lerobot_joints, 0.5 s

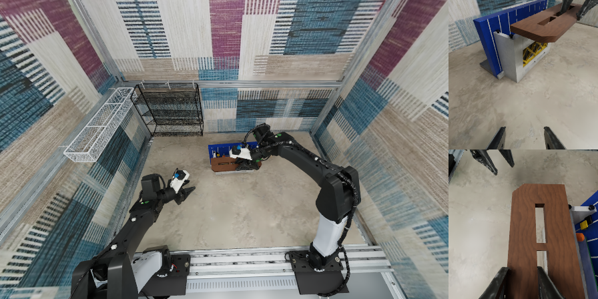R joints 26 111 98 -53 -41 -59, 355 -8 187, -3 73 -68, 100 6 3, 31. L joints 7 65 27 -4 47 34, 292 215 131, 58 -67 -46, -75 -66 0, 42. Camera -46 56 799, 63 -1 -77, -3 -100 -1
{"right_j1.pos": 25.9, "right_j2.pos": 111.0, "right_j3.pos": 98.2, "right_j4.pos": -53.3, "right_j5.pos": -41.3, "right_j6.pos": -59.4, "right_grip.pos": 34, "left_j1.pos": 7.0, "left_j2.pos": 65.3, "left_j3.pos": 27.1, "left_j4.pos": -4.0, "left_j5.pos": 46.8, "left_j6.pos": 34.2, "left_grip.pos": 46}

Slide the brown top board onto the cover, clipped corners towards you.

{"right_j1.pos": 25.5, "right_j2.pos": 112.9, "right_j3.pos": 97.9, "right_j4.pos": -53.3, "right_j5.pos": -41.8, "right_j6.pos": -59.7, "right_grip.pos": 0, "left_j1.pos": 7.0, "left_j2.pos": 65.3, "left_j3.pos": 27.1, "left_j4.pos": -4.0, "left_j5.pos": 46.8, "left_j6.pos": 34.2, "left_grip.pos": 45}
